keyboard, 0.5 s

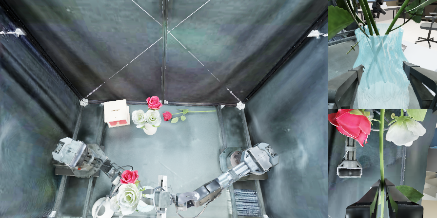R -81 745 -9, -96 26 6, -4 6 -100, 2. L -120 1004 -6, 80 2 -61, -61 1 -80, 61. Camera 1149, 2 90 44, 100 -2 0

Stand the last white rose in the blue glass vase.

R> f29 k2 j1 x2
